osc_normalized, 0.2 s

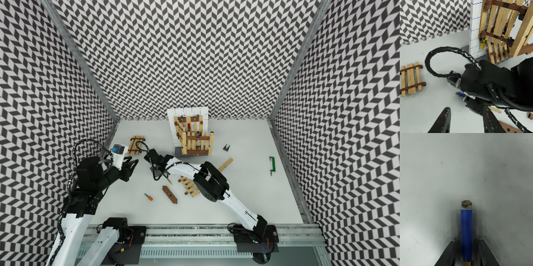R 337 192 15, 39 34 -85, 67 -74 1, 22. L 245 239 269, 82 -37 -45, -41 -91 0, 32. Camera -113 -59 887, 63 1 -77, 0 -100 -1

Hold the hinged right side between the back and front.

[-0.049, -0.048, 0.074, -0.005, 0.003, 0.000, 0.50, 0.000, 0.000, 0.000, 0.000, 0.000, 0.000, 0.33]
